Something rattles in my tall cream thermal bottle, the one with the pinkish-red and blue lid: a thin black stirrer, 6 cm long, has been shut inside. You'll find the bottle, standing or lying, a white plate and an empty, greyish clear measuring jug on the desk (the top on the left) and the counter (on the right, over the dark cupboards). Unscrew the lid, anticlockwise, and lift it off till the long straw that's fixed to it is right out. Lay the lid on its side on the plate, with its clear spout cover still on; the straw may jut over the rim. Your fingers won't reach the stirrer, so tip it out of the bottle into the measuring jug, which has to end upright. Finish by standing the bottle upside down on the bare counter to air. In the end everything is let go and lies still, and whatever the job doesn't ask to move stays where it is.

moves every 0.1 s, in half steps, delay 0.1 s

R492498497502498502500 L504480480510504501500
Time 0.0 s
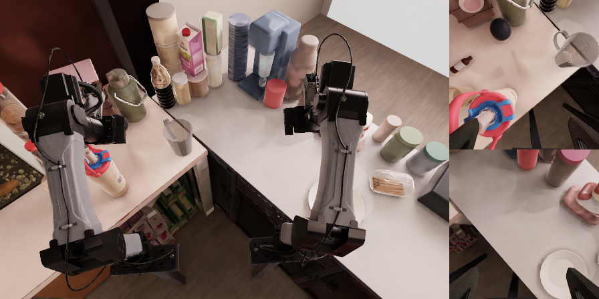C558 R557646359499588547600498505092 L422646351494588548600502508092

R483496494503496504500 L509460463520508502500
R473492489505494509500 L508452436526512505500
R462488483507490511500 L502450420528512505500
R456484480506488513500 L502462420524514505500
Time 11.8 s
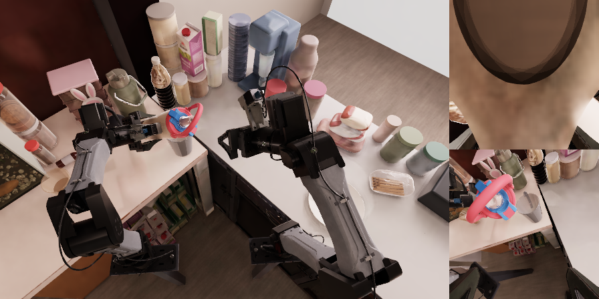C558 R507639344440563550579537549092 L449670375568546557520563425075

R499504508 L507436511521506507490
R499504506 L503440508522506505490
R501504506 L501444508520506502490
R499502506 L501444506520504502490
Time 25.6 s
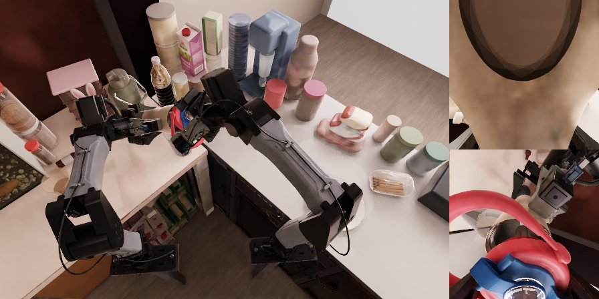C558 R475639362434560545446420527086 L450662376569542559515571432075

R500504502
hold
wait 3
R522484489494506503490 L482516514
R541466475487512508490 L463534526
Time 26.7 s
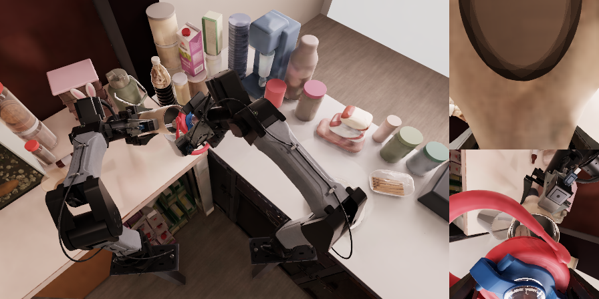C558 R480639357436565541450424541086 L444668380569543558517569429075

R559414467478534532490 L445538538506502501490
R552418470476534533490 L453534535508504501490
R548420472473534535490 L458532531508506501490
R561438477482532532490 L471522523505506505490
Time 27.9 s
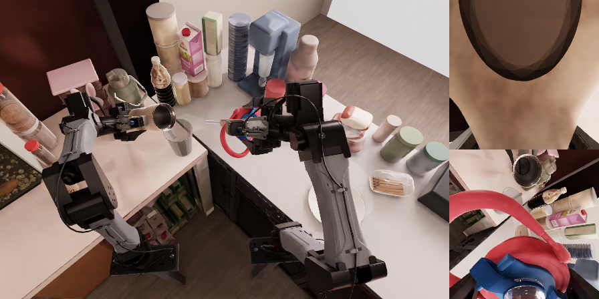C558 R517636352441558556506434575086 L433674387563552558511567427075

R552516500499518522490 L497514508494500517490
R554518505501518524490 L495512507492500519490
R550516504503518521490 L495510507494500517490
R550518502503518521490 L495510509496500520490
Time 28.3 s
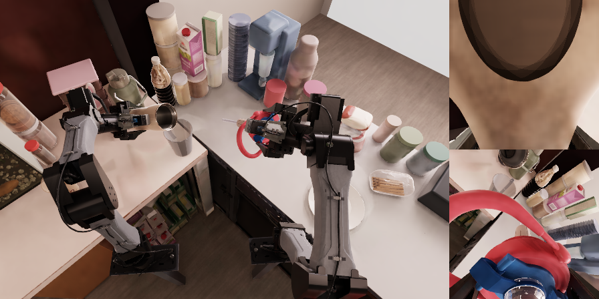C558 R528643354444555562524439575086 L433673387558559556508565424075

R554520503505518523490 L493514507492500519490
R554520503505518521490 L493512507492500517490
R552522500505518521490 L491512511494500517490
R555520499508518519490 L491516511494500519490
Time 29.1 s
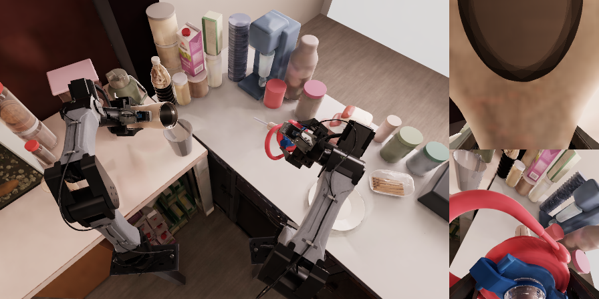C558 R552657356456546577558449563086 L431672387547570554502561420075

R556520487514520514490 L489518511492498517490
R557522483512520516490 L488518513492498517490
R555520483512520516490 L488518513492498517490
R555520481514520514490 L488518513492498517490
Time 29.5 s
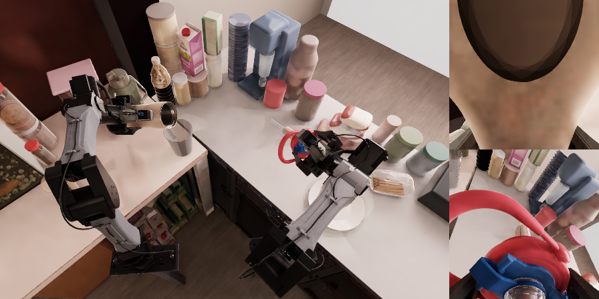C558 R563664354466541585572453551086 L430672388542574553499559419075

R557524477512520514490 L488518513492498517490
R553524476512520514490 L488518513492498517490
R554524472515520512490 L488516513492498517490
R553526466515522512490 L486516512492498517490
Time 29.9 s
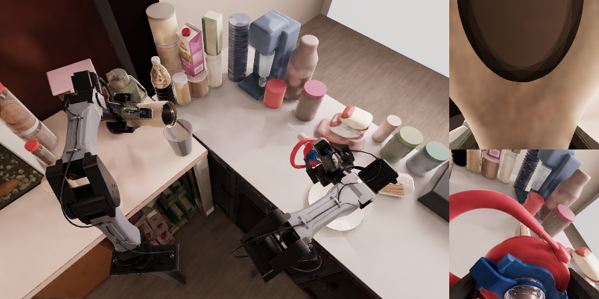C558 R574671350477536590583459538086 L429671389536577552496557418075

R546522467513520510490 L486516512492498515490
R545522465515522508490 L486516512492498515490
R547524462515524508490 L488516513492498517490
R541522465515522510490 L491516511492498515490
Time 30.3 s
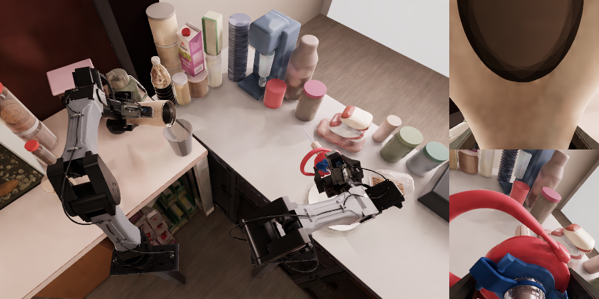C558 R584678344490532594591465522086 L428671390531580551494555417075

R539524463515522510490 L489516511492498515490
R540524457515526510490 L488516513492496517490
R531520462513522510490 L488516513492496515490
R529522459515522510490 L488516513492496517490
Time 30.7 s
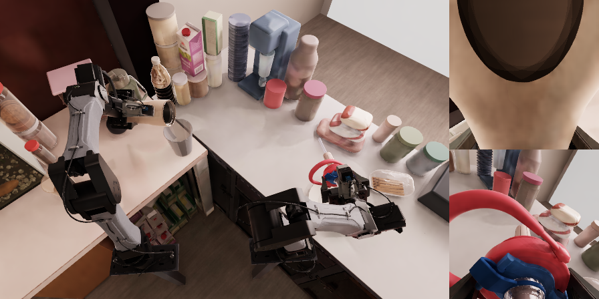C558 R591685337504530595596472505086 L428670391526583550492553416075

R532526454517526512490 L487516510490494517490
R525520461515520508490 L487518510492496517490
R516518466515518508490 L487520510490494517490
R516514470515516506490 L487520510490494517490
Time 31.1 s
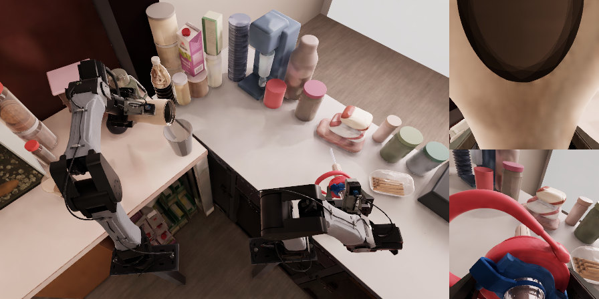C558 R596691330515527595598481490086 L427669391521585548490551415075

R514516471515516508490 L486520512490494517490
R511510477513512506490 L487520510492496515490
R506506485513510506490 L487520508490496515490
R503506490514508504490 L485522508490494513490
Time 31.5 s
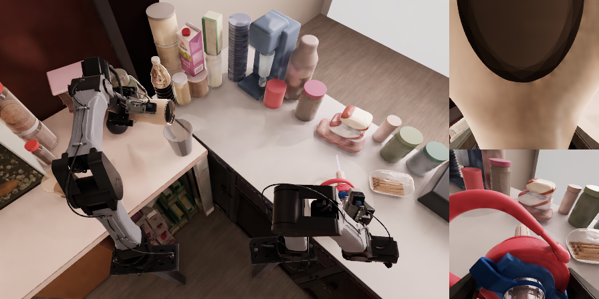C558 R598696325522525594597487481086 L427670392517587546489548413075

R501504492515506508490 L487522510490494513490
R499504494515504512490 L487522508490494513490
R501502494515504510490 L487522508490496513490
R501500494513504506490 L487522508492496513490
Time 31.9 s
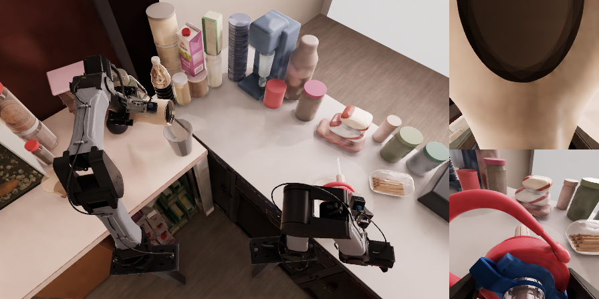C558 R598699324523523594597494478086 L427670392513589544489546412075

R501500494513504506490 L487522508492496513490
R501496494512504503490 L487522506492496513490
R502490496510502501490 L489520507493496511490
R502486498510502497490 L489520507493498509490
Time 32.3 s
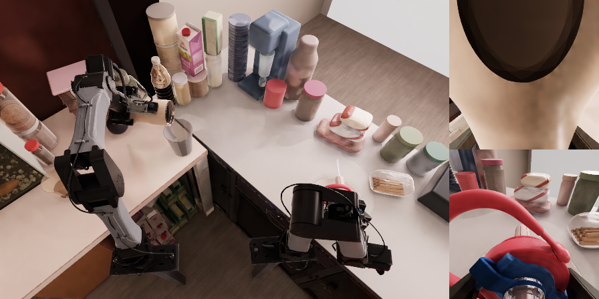C558 R598701324524523594597498476086 L426670392511589544489545411075

R502484498508502497490 L489518507495498509490
R502484498510502499490 L491520507495498507490
R500484498508502497490 L491518505495498507490
R500486500508500497490 L494512503
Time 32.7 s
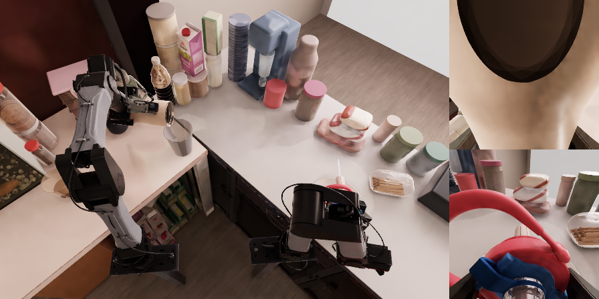C558 R598701324525521595597498475086 L425672393508591542488542410075

R500490500 L496504501
R500492500
R502496500
hold
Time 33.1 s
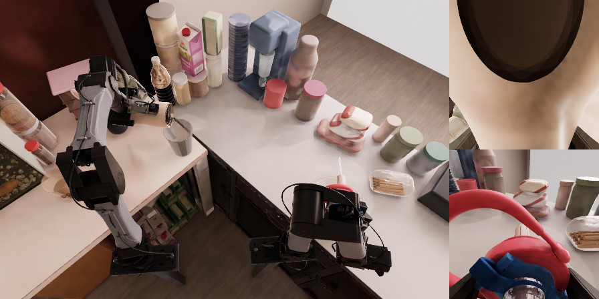C558 R598699324525518595597499475086 L425673393506591541488541410075

hold
hold
hold
hold
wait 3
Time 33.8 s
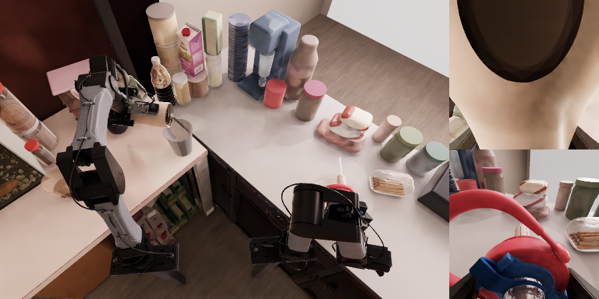C558 R598699324525518595597498475086 L425673393506591541488541410075

R500512500 L506490497502500512490
R500524502 L511482491505500527490
R498536504 L516476486507500541490
R491544505501498512490 L511472475506496549490
R489542505502498516490 L506472468507492553490
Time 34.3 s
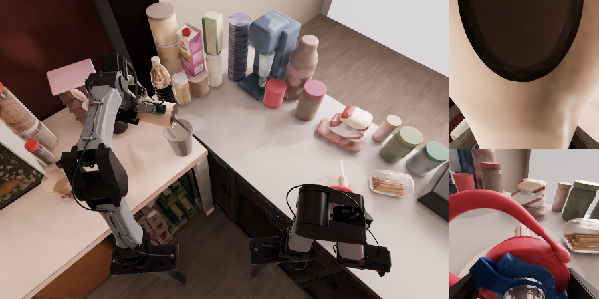C558 R600703323526517595597493475086 L430671394495590544478542412075

R491538505501498510490 L500476470507490557490
R494530503 L499478472507488559490
R489524505499498508490 L499478474506488561490
R489518505499498506490 L499472474508488562490
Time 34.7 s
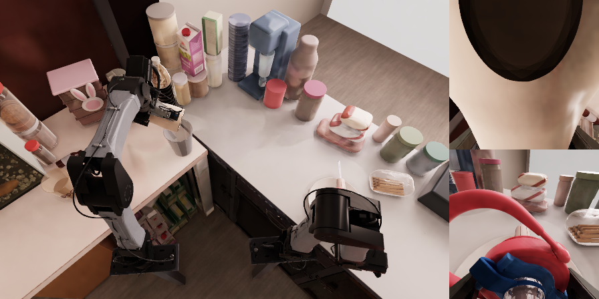C558 R600706323525518595597496475086 L437668393474583548466539415075

R491516505 L497466473510486562490
R491514505499498506514 L495456473512486564490
R489514505499498508508 L495450475514486564490
R491512505499498508506 L495448477514486566490
